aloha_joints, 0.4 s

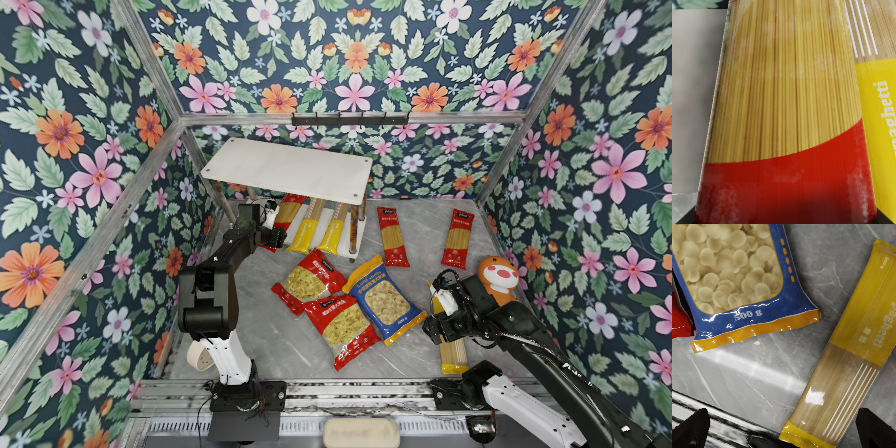R joints 26 46 45 -68 -4 9, 151 -223 138, 30 21 -93, 33 -94 -10, 94. L joints 2 104 73 -17 15 14, 485 280 113, 63 -23 -74, -31 -95 3, 73. Camera -108 60 897, 63 0 -78, 0 -100 -1
[0.038, 1.821, 1.269, -0.293, 0.265, 0.237, 0.77, 0.459, 0.797, 0.785, -1.180, -0.063, 0.149, 0.99]

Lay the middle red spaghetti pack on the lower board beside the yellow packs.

[0.023, 1.882, 1.315, -0.262, 0.211, 0.198, 0.35, 0.423, 0.674, 0.608, -1.218, 0.139, 0.494, 1.00]
